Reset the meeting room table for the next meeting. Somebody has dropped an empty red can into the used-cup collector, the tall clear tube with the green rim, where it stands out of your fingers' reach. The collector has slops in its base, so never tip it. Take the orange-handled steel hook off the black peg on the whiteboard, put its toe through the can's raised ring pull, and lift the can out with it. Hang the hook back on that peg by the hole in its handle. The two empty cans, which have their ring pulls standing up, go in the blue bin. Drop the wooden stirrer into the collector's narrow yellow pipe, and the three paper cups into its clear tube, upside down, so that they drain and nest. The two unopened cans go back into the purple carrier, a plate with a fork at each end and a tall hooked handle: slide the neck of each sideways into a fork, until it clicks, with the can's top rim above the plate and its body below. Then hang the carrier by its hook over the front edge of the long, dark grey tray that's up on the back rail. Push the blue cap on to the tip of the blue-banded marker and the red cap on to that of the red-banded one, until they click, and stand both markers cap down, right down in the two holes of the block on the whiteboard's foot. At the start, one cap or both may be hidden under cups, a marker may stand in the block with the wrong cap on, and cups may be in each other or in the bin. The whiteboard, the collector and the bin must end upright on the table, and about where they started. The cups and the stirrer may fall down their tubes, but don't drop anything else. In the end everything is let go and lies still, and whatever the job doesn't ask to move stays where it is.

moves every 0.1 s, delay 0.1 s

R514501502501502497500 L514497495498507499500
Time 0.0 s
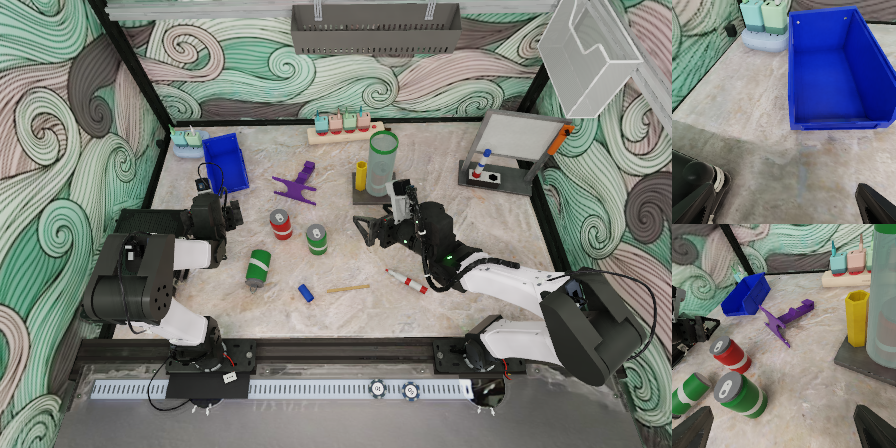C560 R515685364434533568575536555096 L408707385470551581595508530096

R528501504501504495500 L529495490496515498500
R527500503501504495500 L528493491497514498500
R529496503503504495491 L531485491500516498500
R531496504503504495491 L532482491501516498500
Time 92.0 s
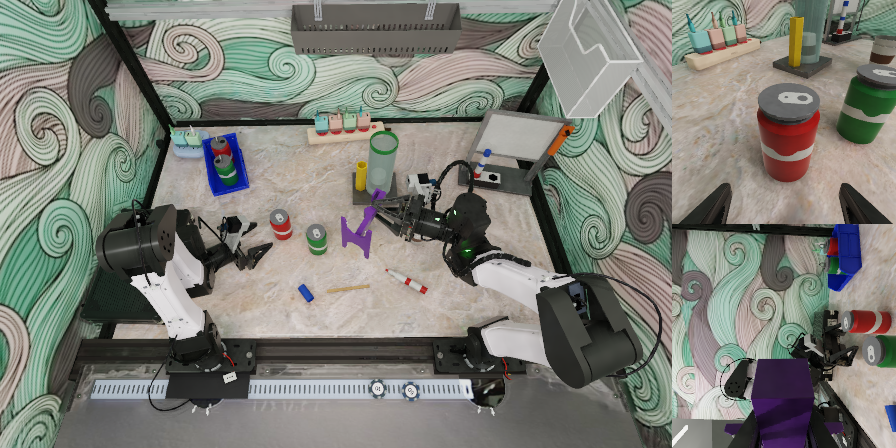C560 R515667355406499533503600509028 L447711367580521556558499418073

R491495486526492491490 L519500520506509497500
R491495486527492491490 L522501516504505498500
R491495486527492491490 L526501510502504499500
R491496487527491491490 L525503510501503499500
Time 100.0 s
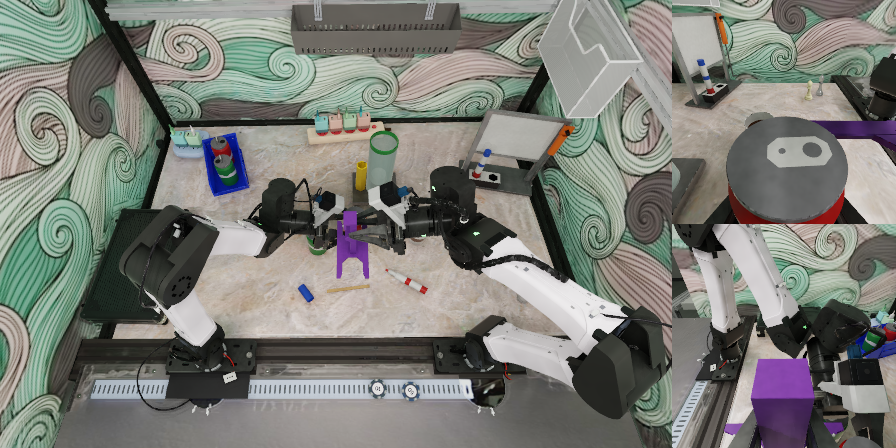C560 R503653337402520502502501600028 L508684355599517498498500400052

R505498516505507500490 L507500486500506499490
R505496519507508500490 L507499482500508499490
R505495522509509500490 L507499479500510498490
R505494521510509500490 L507499478500510498490
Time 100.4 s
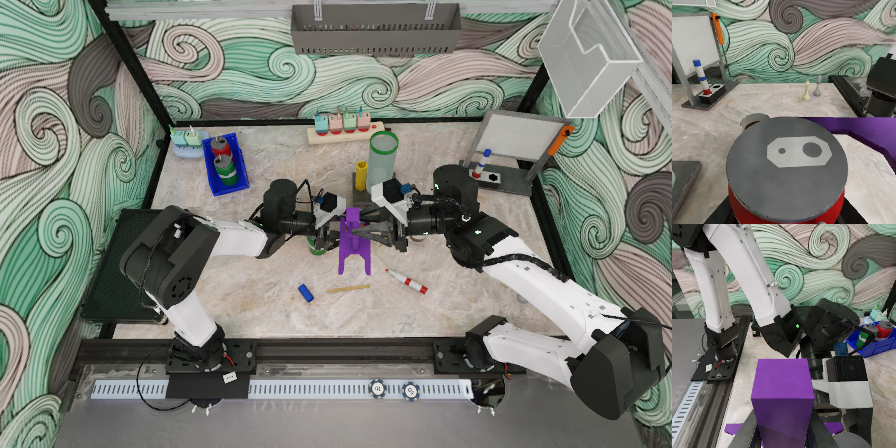C560 R505653339402520505506501600028 L508684354599517497496500400052

R504493520511509500490 L507499477500511498490
R504492521511509500490 L506499476500511498490
R504492520510509500490 L505499478500510498490
R503492519510508501490 L504500479500510498490
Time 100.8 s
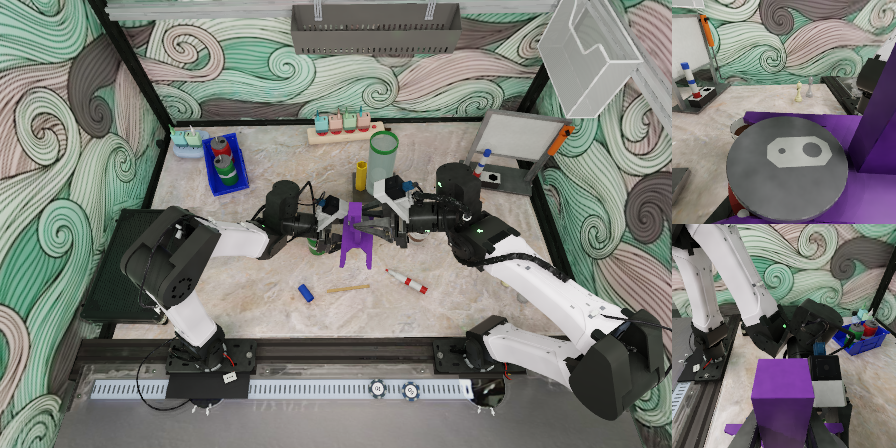C560 R505653341403520509509498600028 L509684352598516493493500400052

R505491522511509501490 L505500476500511498490
R506490524512510501490 L506500474500512498490
R506490524512510501490 L506500474500512498490
R505490524512510500490 L506500474500512498490
R505491524512510500490 L506500474500512498490
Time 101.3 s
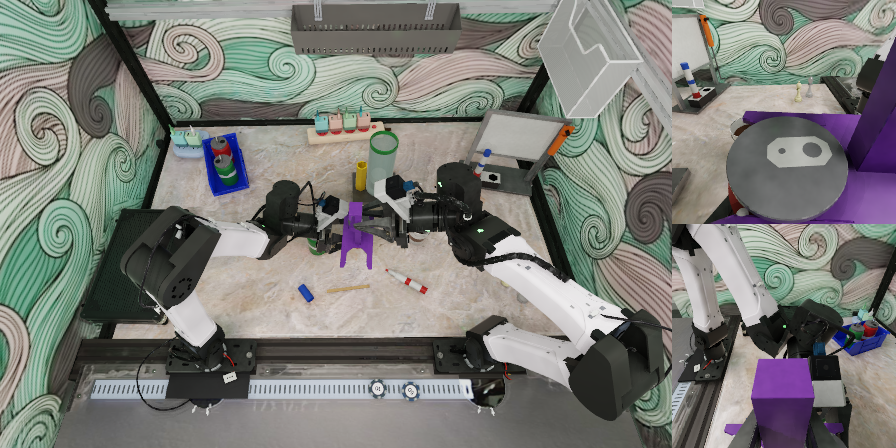C560 R505653341402520509509499600028 L509684352598516493493500400052

R505490524512510500490 L506500474500512498490
R505490524512510500490 L505500475500512498490
R505491524512510500490 L505500474500512498490
R505491524512510501490 L505500475500511498490
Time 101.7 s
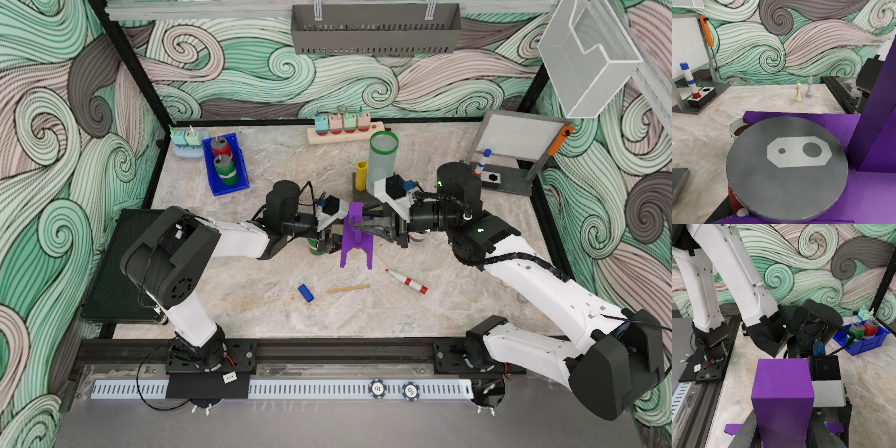C560 R506653341402520509509499600028 L510684352598516493493500400052

R505491524512510501490 L505500475500512498490
R503495513506505501490 L505501484500507499490
R502499503500501501490 L505502494500501500490
R501500501499500501490 L505502496500500501504
R501501498499499500490 L504502499500499501500
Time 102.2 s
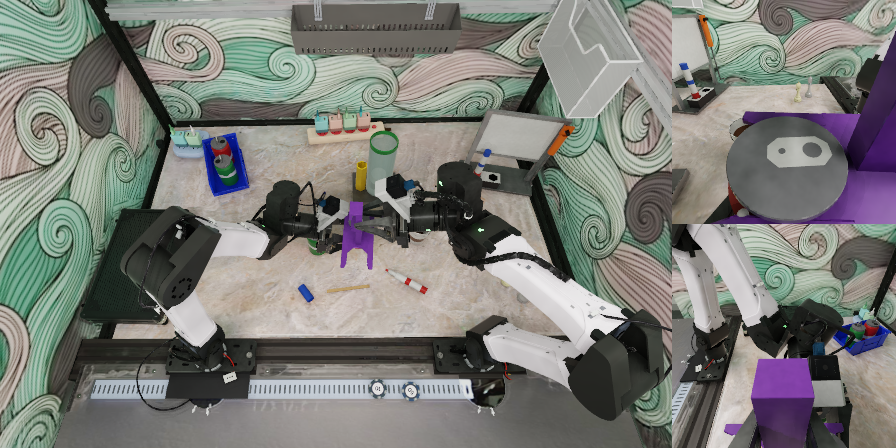C560 R506653342402520509509500600028 L510684352598516493493500400052

L504502499500499500518
L503502499499500500518
L503502499499499501512
L500505501
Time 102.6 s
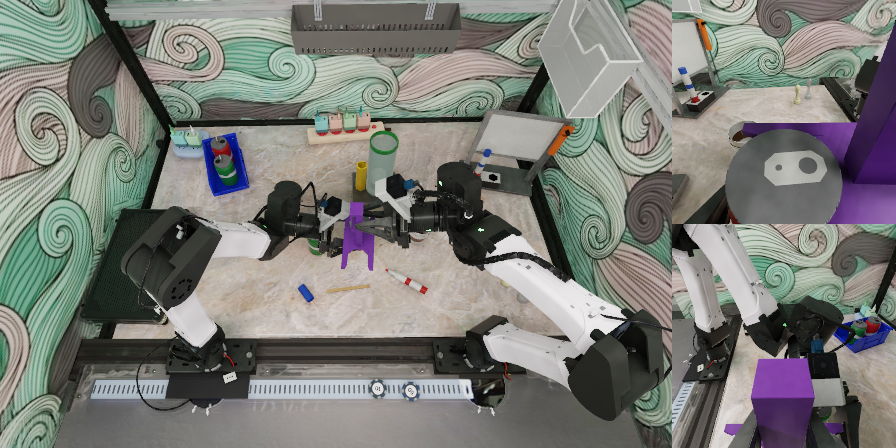C560 R506653341403521508509502600028 L511683351599515492492502400069

L500506501497499502500
L500506501498499502500
L500506501498499502500
L500506501498499502500
L489508498498501502500
L478510494498503502500
L465513494498503502500
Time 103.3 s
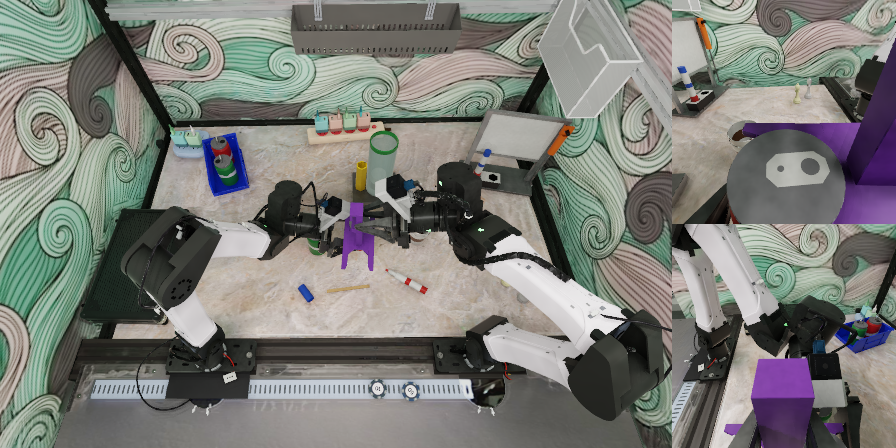C560 R506653341402521508508501600028 L510683351598516492492502400069

L455516495497501503500
L466516493496502503500
L467516489495501503500
L463517486495499504500
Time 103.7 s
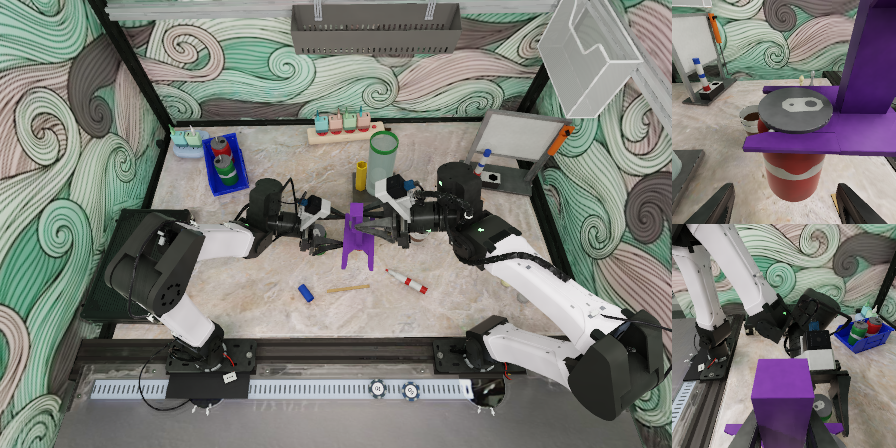C560 R506653341402521508508501600028 L499685353598518495494502400069

L463517486494498504500
L459513489496496503500
L459512488496495503500
L460513487496494503500
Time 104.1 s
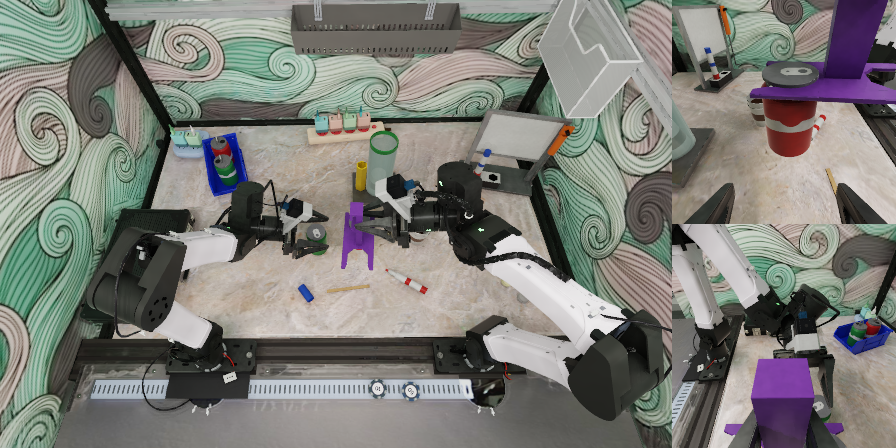C560 R506653341402520508508500600028 L486686352598521502502502400069

L460512492498492503500
L460512498500490503500
L463513501500489502500
L472526503500489502505
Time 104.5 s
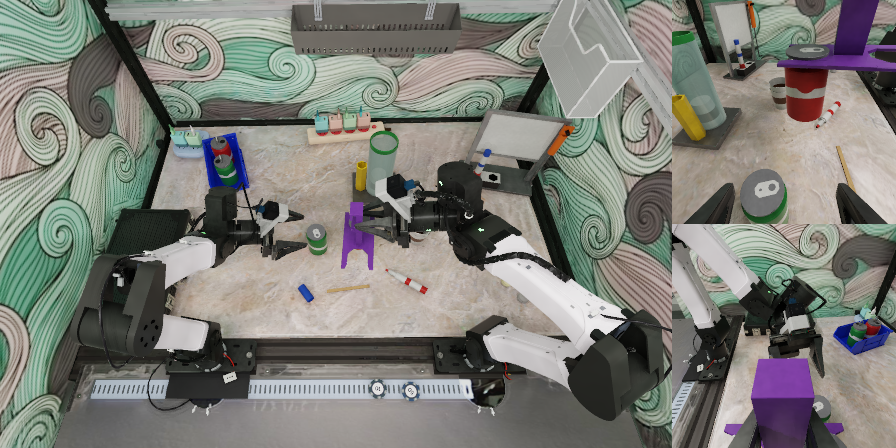C560 R506653341402520508508500600028 L473686355596523517516507402069

L481537505499489502505
L486539508499489503500
L491536508498490503500
L496529506498493502500
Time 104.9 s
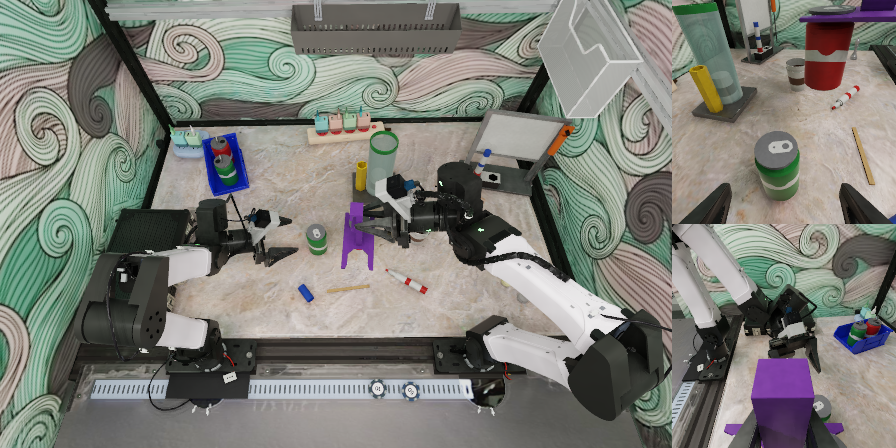C560 R506653341402520508508501600028 L469695356593526526525507403073

L498527503496494501500
L499525501495496501500
L500522498495497501500
L500519497495497500500
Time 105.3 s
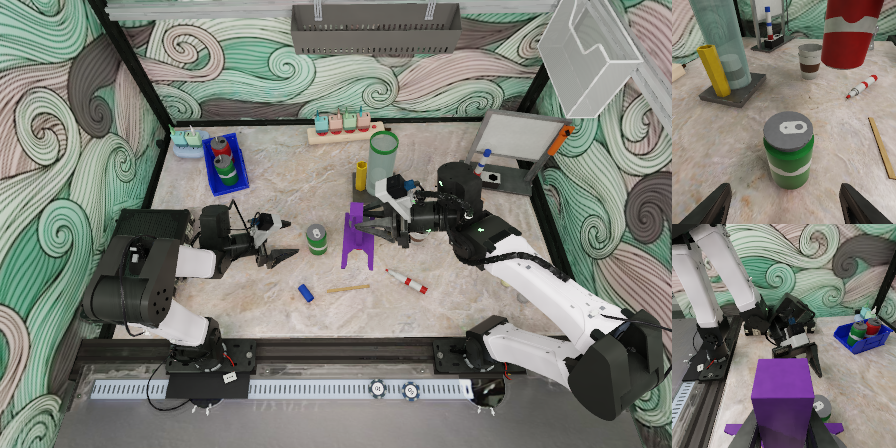C560 R506653341402520508508501600028 L468701358591528530530506405073

L500519495495498500500
L500519495494498500500
L500518495495498500500
L500518494494498500500
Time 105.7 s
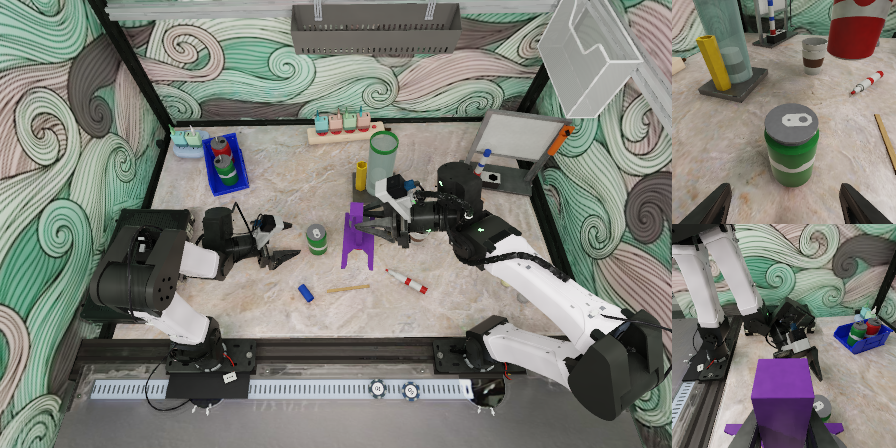C560 R506653341402520508508501600028 L468704359591529531531504405073

L499516493494498500500
L499513494495499500500
L499511494496499500500
L499511493495499500500
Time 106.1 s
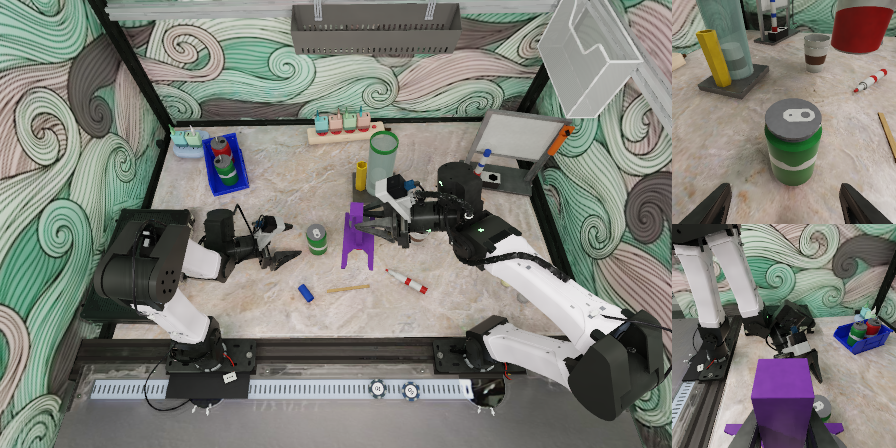C560 R506653341402520508508500600028 L469705359590529532532504405073

L499511492495499500500
L499512492495500500500
L499510493495500500500
L500506496
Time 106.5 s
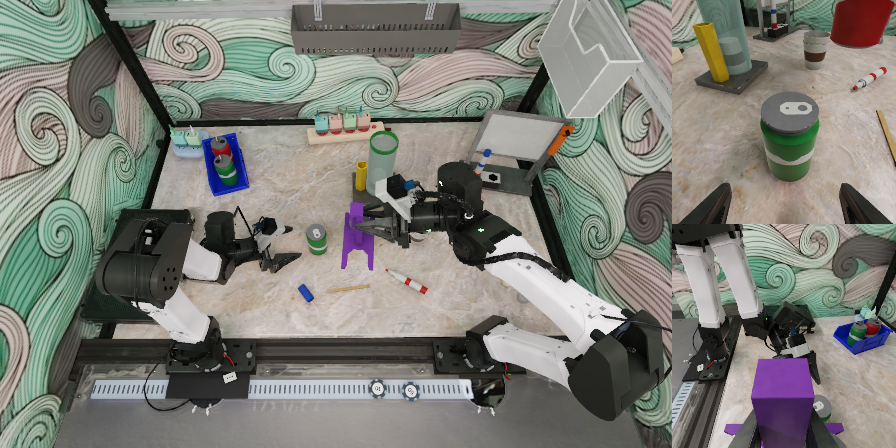C560 R506653341402520508508500600028 L468708358590530531532501405073

L500501498
hold
hold
hold
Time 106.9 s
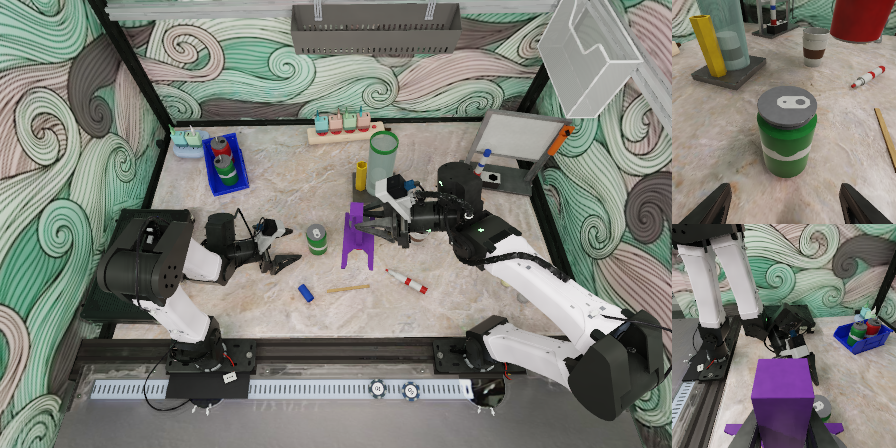C560 R506653341402520508508500600028 L468708357590530531533500405073

R498502511503502503490 L509500507502498500500
R497505522506504505490 L518500515503496500500
R496515531505506505490 L525504517503497500500
R495523536503506504490 L525503520503496499500
R496519529502505503490 L518498521504496499500
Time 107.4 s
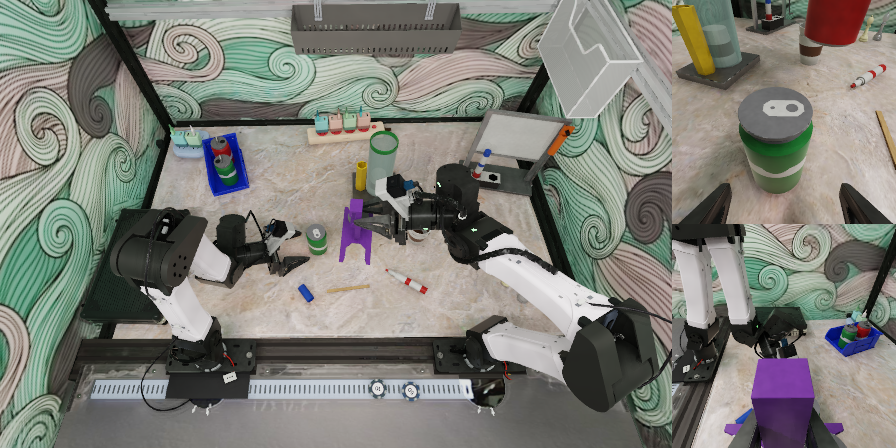C560 R505659348402517512512497599028 L476712358590532529532498405073

R497521526500505501490 L517497518504497499500
R498523523498505500490 L517498514504498499500
R498529523496505499490 L519502511503500500500
R498524517496505499490 L513501509
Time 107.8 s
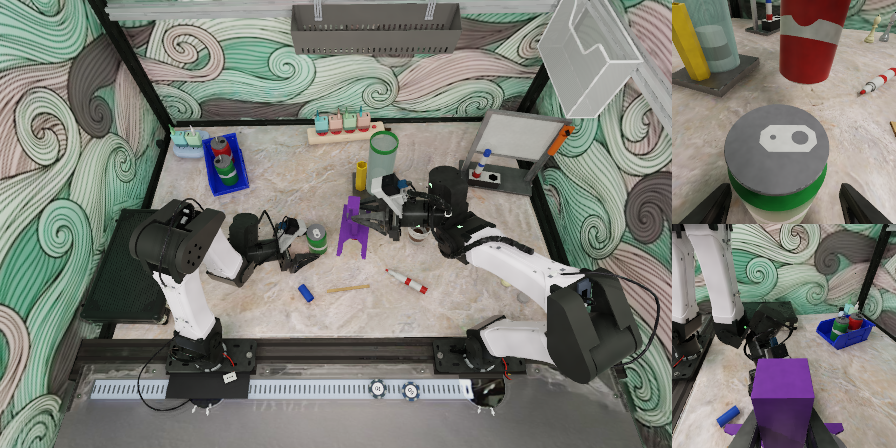C560 R505667354403518515515499599028 L482714360590531529531498405073

R499513511497504500490 L506497510503498499500
R499501507 L501495510503498499500
R499497506 L501496509502498499500
R499499505 L501496508502499500460
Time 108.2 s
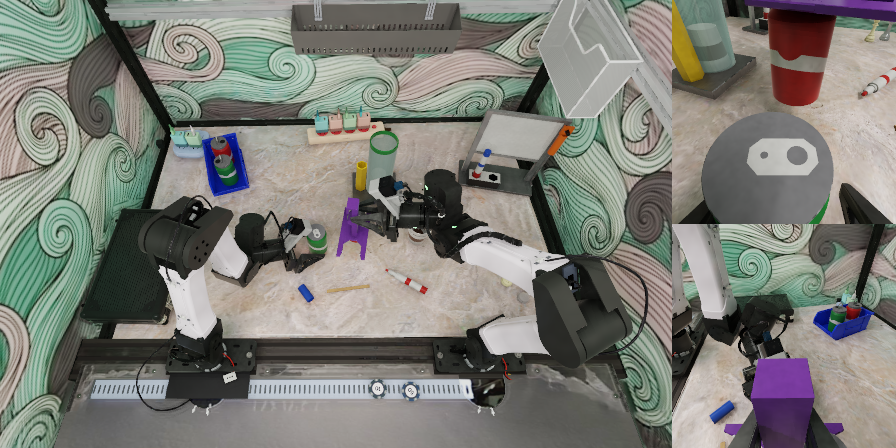C560 R505670356403518516516501599028 L483714360590531529531498405073

R499501505 L501497507502499500460
R499502504 L501498505502499500460
R499502503 L500498504502500500460
R499501502 L500498503502500500460
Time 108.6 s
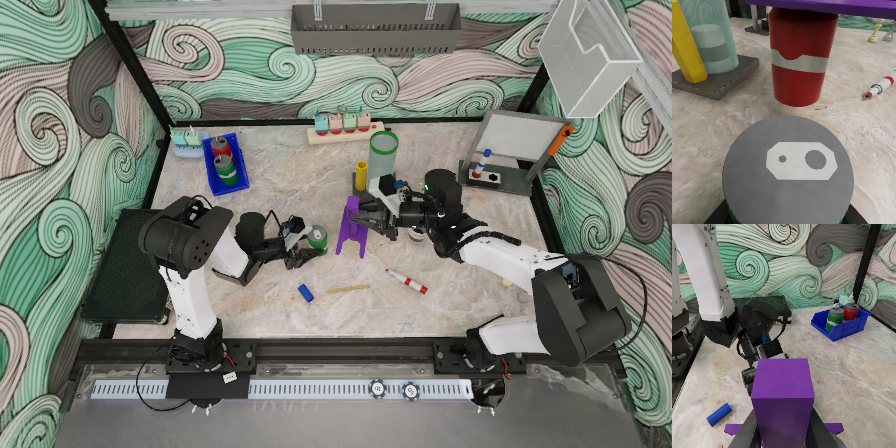C560 R505670357403518517518501598028 L483714361590531530532499405052

L500498503502500500460
L501498501
L501498501
L499488497499500500490
